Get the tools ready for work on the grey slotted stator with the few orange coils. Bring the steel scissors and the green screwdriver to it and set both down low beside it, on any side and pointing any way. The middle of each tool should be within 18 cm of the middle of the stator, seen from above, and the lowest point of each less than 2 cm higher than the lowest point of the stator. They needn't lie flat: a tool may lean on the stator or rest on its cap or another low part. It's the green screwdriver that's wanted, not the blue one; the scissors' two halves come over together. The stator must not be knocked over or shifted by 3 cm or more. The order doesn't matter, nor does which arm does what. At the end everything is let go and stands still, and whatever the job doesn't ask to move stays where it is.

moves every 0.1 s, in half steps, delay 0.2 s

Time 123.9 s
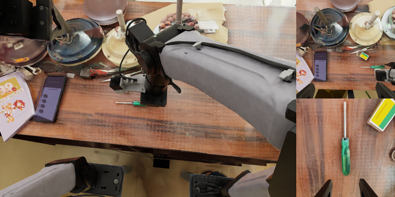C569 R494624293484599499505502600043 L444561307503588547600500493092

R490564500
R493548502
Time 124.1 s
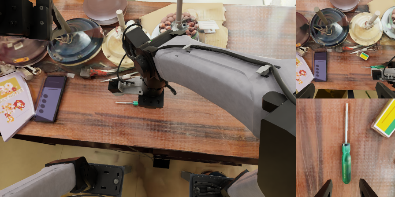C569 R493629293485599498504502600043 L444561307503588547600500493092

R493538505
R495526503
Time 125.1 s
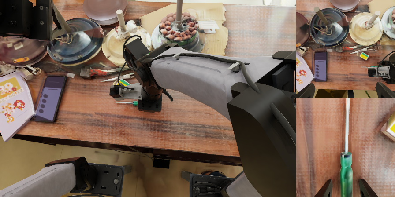C569 R492635293484599499504501600043 L444561307503588547600500493092

R502506501
R502502501500500500460
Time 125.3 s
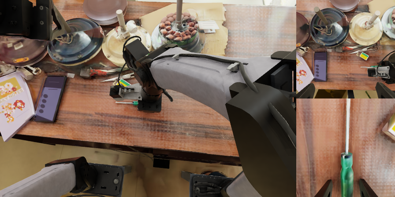C569 R492635293484599499504501600043 L444561307503588547600500493092

R502498501500500500460
R501498498500500500479
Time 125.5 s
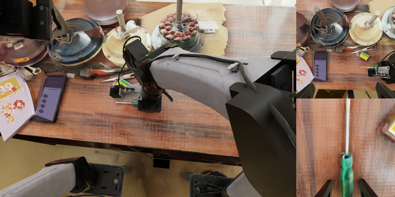C569 R492635293483599500504500600021 L444561307503588547600500493092

R503498497500500500485
R504498498500500500485
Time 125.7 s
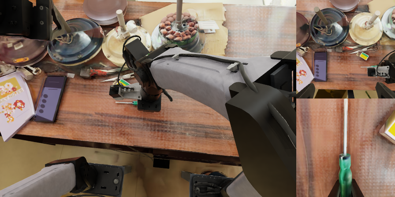C569 R491635293483599500504500600016 L444561307503588547600500493092

R504498498498500499485
R504498498
R504498498
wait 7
R501480498
R501462498
R511430496500512500490
R517402501504524501490
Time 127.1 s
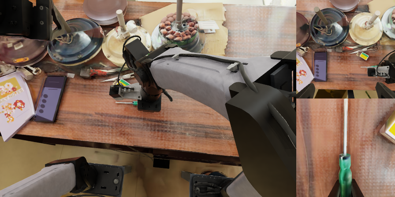C569 R492635292484599499504502600016 L444561307503588547600500493092

R550394502507548504490
R582402500507570504490
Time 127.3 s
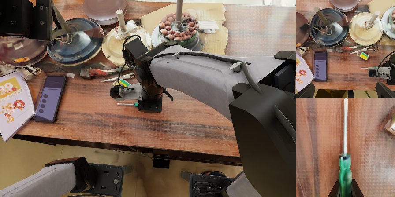C569 R493631291485599497506504600016 L444561307503588547600500493092

R612438496506586499490
R626474484501594496490
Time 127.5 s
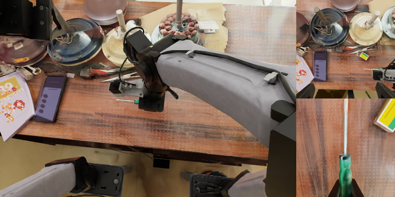C569 R495624291483599501515502599016 L444561307503588547600500493092

R620494479498594496490
R612494486501596496490
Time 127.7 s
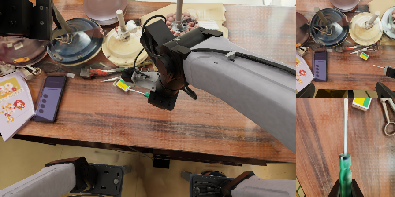C569 R507619290483598506541501591016 L444561307503588547600500493092

R606490494504596498490
R605488495507596498490
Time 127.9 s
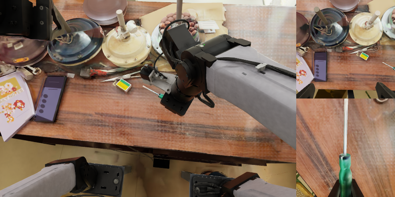C569 R516620288486599507561502579016 L444561307503588547600500493092

R608490495505596497490
R607492492505596497490
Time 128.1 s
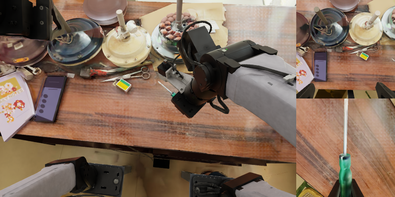C569 R524619287488599511578503562016 L444561307503588547600500493092

R611492490504596495490
R614494487504594495490
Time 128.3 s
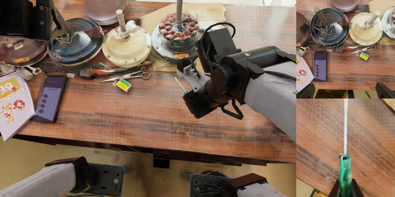C569 R532619287491599513591503542016 L444561307503588547600500493092

R619494486504594495490
R624494485505592494490
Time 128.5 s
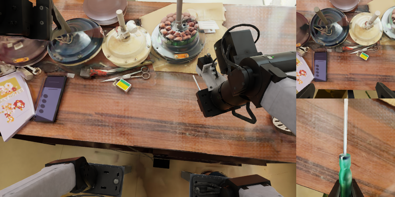C569 R541618286495599514598503519016 L444561307503588547600500493092

R622508483504584493490
R615522483504576493490
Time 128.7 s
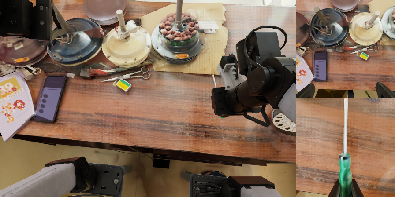C569 R550618284498599515600503494016 L444561307503588547600500493092

R587540488504552493490
R564550501506530492490
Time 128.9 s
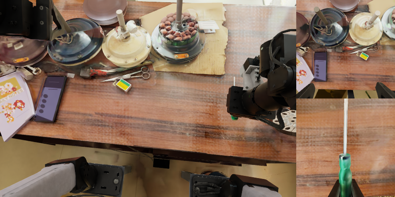C569 R557619283501599514598502478016 L444561307503588547600500493092

R541550516509514492490
R532546524512506492490
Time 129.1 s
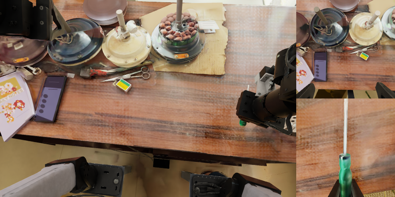C569 R564624279502599510593502463016 L444561307503588547600500493092

R528536528513504490490
R523532529514502489490
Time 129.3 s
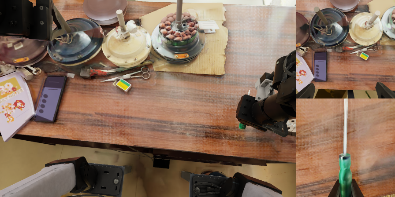C569 R565628278502600509592502461016 L444561307503588547600500493092

R521524528513500490490
R521518525513500490490
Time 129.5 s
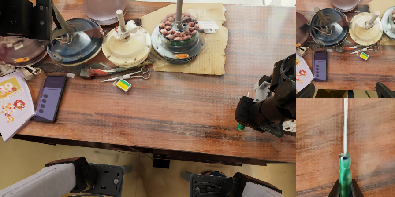C569 R565631278502600509592502460016 L444561307503588547600500493092

R521508525512500492490
R519502521510500490490
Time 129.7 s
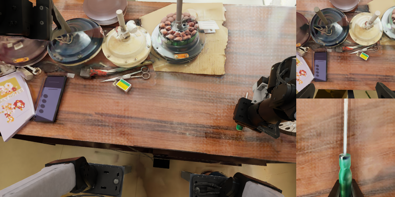C569 R565633279502599510592502460016 L444561307503588547600500493092

R518500520509500492490
R516500518509500492490
